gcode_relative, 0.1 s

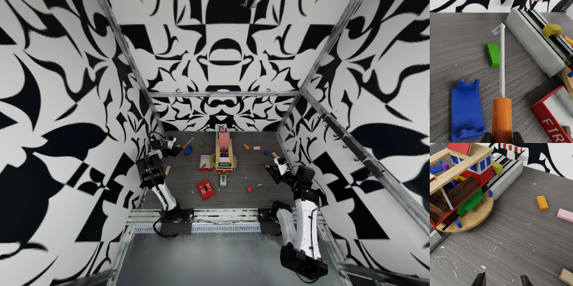R 214 -260 240, 75 48 -45, 53 -85 0, 25. L 447 337 120, 57 -70 -42, -57 -71 41, 15. Camera -116 79 904, 62 -1 -78, -1 -100 1

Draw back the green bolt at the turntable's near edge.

T1 G91 G1 X0.0 Y0.0 Z0.0 A0.0 B0.0 C0.0 S24.8
T2 G91 G1 X-11.4 Y-3.7 Z1.2 A3.7 B-5.2 C-2.5 S0.0
